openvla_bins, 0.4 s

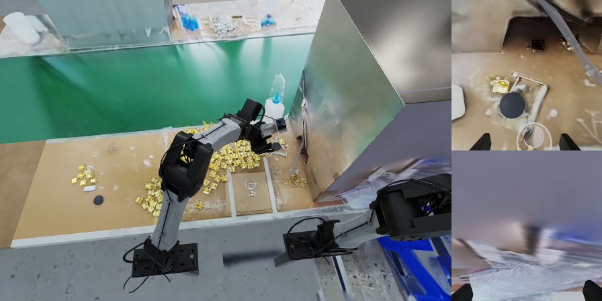R 568 84 651, -5 -45 89, 99 -11 0, 95. L 172 -29 902, 70 26 67, 12 87 -47, 61. Camera 840, -2 -50 -87

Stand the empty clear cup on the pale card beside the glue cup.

128 128 128 128 128 128 255 127 138 141 121 123 129 166
